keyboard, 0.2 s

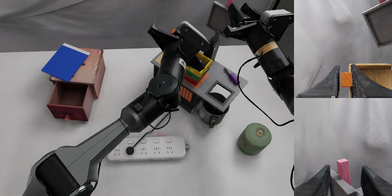R 236 473 545, -34 -10 93, 90 26 36, 38. L 91 506 496, 24 18 95, 79 53 -30, 14. Camera 847, 0 86 51, 100 0 0

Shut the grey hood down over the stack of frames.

R> d1 r1 w1 x1 L> d5 r2 s2 i1 j3 x14
